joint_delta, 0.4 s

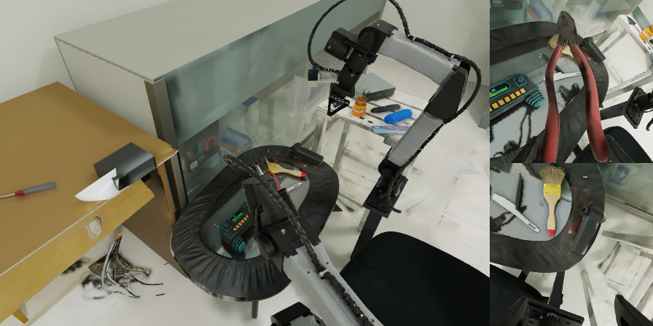R joints 2 77 91 -89 -6 -21, 247 -284 271, 26 12 -96, 40 -92 0, 72. L joints -26 43 40 -33 30 -13, 191 122 226, 41 -76 -51, -61 -64 47, 53. Camera -56 551 795, 46 -58 -67, -79 -61 0

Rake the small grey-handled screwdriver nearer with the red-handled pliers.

R500500500500500500501 L397520427669435548458
